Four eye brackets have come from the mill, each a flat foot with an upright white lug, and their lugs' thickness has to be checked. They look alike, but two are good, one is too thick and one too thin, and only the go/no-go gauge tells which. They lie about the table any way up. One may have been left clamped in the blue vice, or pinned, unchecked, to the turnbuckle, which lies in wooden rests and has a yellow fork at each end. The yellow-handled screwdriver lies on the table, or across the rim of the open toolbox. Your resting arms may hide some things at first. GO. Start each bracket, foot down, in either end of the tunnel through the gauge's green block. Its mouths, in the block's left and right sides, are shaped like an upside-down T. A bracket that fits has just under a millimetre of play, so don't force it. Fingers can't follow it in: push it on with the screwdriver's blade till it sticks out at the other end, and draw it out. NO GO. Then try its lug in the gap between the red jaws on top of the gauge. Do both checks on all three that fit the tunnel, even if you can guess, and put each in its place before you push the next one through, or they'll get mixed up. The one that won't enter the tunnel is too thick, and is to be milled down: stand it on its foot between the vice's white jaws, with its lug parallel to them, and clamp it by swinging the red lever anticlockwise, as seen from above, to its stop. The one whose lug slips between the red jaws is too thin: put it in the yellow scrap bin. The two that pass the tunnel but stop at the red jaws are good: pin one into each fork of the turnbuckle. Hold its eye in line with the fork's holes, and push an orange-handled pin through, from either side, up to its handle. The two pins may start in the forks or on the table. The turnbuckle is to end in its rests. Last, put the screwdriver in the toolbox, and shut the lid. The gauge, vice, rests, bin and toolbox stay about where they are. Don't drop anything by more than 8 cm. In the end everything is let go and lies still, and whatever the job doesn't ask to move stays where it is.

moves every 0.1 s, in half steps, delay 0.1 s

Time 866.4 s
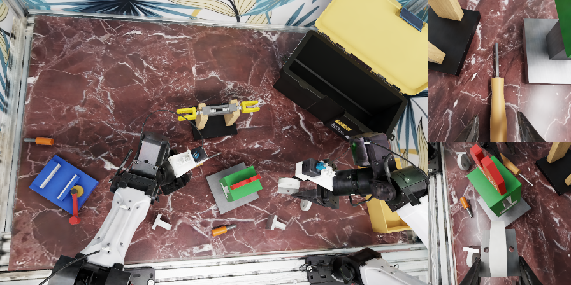C574 R578678267437578499523520595040 L516707284558577528543500410043

R478412495485606445490
R468412500489604445490
R460420502489602445490
R439444513490596449490
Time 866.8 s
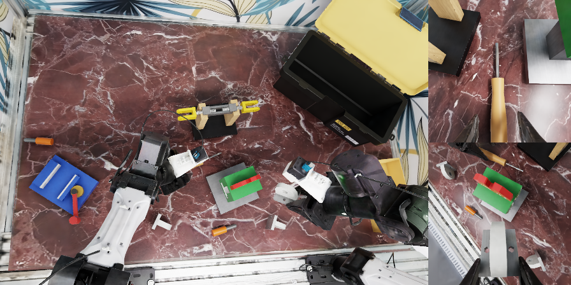C574 R569662260462592510561517578040 L516707284558576528543501410043

R425458518494590456490
R433494525500572466490
R443520527503556476490
R477540525507538484490
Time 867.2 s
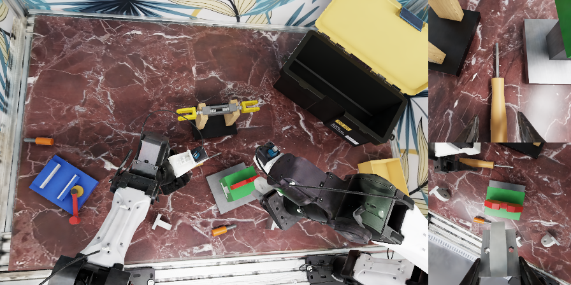C574 R554657260486598511585506552040 L516707284558576528543501410043

R489540523510524490490
R491524524512514497490
R487510523514508501490
R483498525516506505490
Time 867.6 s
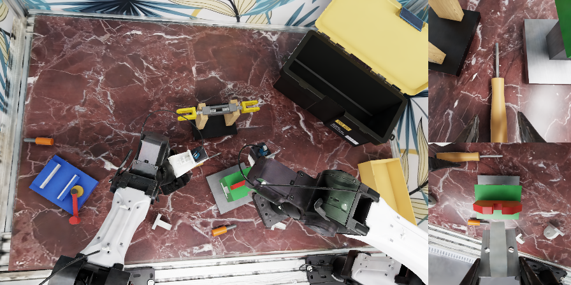C574 R554663260495599509591500542040 L516707284558576528543501410043

R483498523516504505490
R485498523514504505490
R485496521514504503490
R487496519512504503490
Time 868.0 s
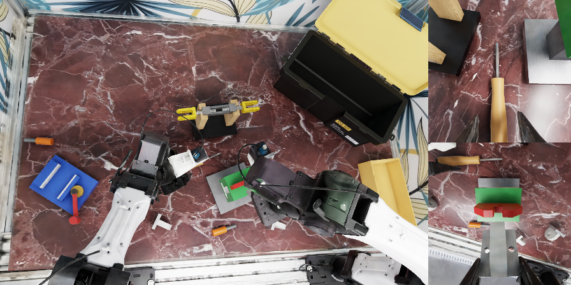C574 R553663261494599512591500541040 L516707284558576528543501410043

R491498514508502502490
R494498510
R496498506
hold
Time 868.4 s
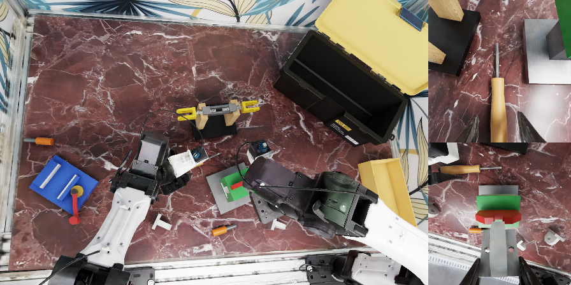C574 R552663263493598516592500540040 L516707284558576528543501410043

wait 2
R498506500
R500514496500502500490
R500520494500504500490
R502526492
